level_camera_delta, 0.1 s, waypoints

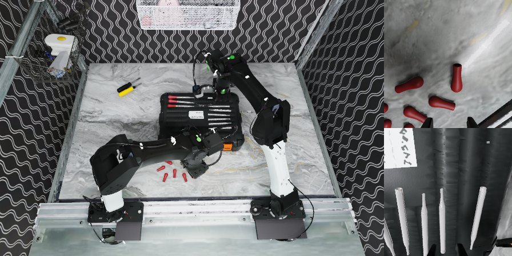R 126 812 583, -2 99 12, 0 -12 99, 17. L 17 875 294, 0 100 2, 62 1 -79, 28. Camera 944, 1 88 48, 100 -2 0

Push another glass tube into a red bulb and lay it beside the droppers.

R499499501499500501499 L500505495498501502501
